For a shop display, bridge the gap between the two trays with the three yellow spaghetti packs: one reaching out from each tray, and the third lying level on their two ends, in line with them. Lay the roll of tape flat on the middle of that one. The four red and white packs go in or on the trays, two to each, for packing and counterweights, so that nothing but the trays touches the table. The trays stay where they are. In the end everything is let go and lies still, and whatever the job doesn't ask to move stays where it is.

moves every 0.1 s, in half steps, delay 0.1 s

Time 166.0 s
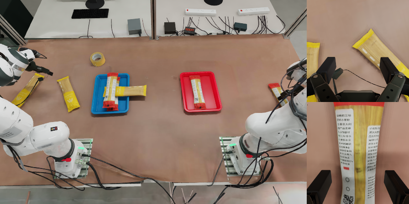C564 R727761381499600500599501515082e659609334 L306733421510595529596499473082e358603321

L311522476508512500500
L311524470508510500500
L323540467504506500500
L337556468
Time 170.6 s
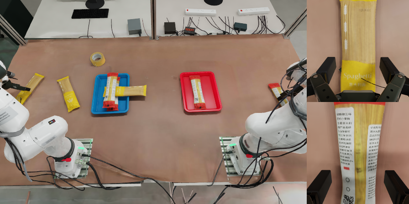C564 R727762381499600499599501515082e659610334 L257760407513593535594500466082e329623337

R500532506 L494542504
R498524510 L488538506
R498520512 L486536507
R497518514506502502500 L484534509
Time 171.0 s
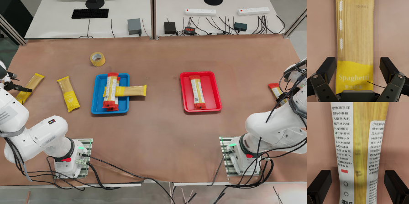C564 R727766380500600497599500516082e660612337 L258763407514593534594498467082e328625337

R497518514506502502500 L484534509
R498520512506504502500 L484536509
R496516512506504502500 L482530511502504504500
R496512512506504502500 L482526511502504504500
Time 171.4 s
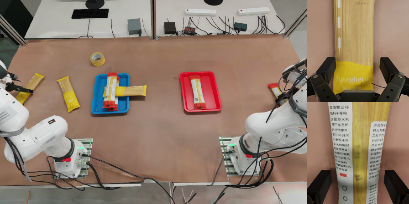C564 R727768380501600497599500516082e661613339 L259766406514593534594498467082e328626338

R496506512508502502500 L482522511504504504500
R495502514508504502500 L482520511504504504500
R495502514508504502500 L482520511
R496502512508502504500 L482520511
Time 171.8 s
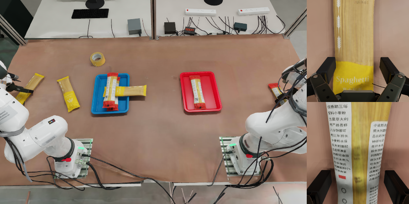C564 R727769380501600497599500516082e662613339 L259766406514593534594498466083e327626338

R496502510506502502500 L484518511
R498500504 L488516510
L492508506
L496500504
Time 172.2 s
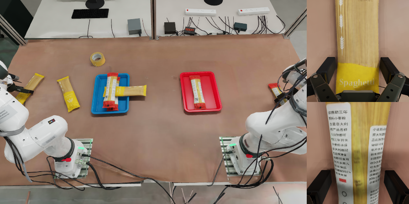C564 R727769381500600500599500514082e662613339 L257769407513593534594500465083e326628339

L498494502
L500490500
L502492498
L504494496
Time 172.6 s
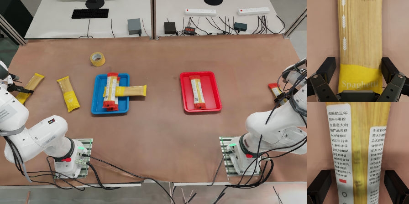C564 R727769381500600500599500514082e662613339 L256770408512593535594500465083e325629340

L504494496
L504494496
L506494496
L506494496
L506494496
L506494496
L506496496
L506498496
L504502496
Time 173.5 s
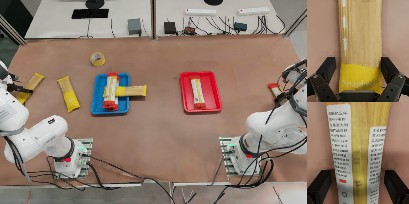C564 R727769381500600500599500514082e662613339 L256769408512593535594501465083e326629339

L504502498
hold
hold
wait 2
L500502502498500500460
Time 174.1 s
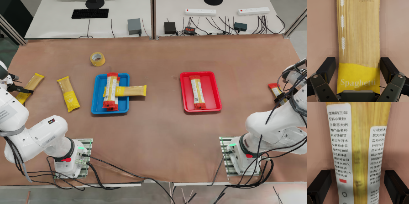C564 R727769381500600500599500514082e662613339 L257769408513593535594500465083e326628339

L498502500498500500460
L498502500498500500460
L498504500498500500460
L500504500498500500460
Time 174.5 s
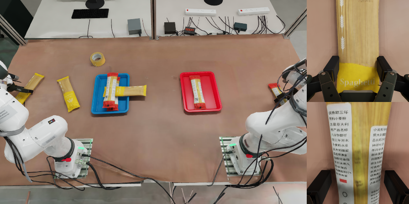C564 R727769381500600500599500514082e662613339 L257768408513593535594500465067e326628339

L500504500498500500460
L500504500498500500460
L500504500
L500504500
L500504500
L500504500
L500486500
L500466500
L504418500
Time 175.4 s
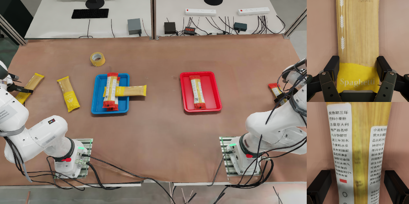C564 R727769381500600500599500514082e662613339 L257768408513593535594500466067e326628339

L508372500
L532324499
L558296496
L610316490504504502490
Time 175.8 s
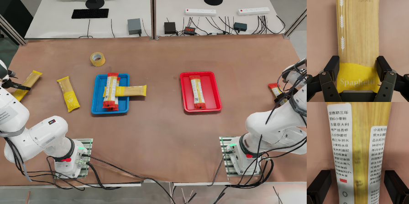C564 R727769381500600500599500514082e662613339 L258757409513594533594499465067e331622336

L655350484504506500490
L689404477504512500490
L703444474504516500490
L701466476504520504490
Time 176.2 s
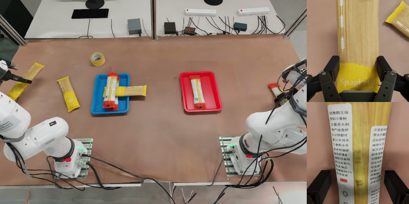C564 R727769381500600500599500514082e662613339 L278738410516593533592497461067e345609326

L695474480504522506490
L689472483504524506490
L685466487506524506490
L683464489508524506490
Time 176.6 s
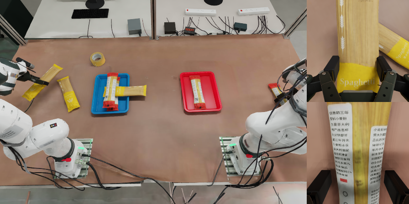C564 R727769381500600500599500514082e662613339 L309739407521593529587496450067e356602318

L680462491508524506490
L680462491510522506490
L680462495510522506490
L680464497512522504490
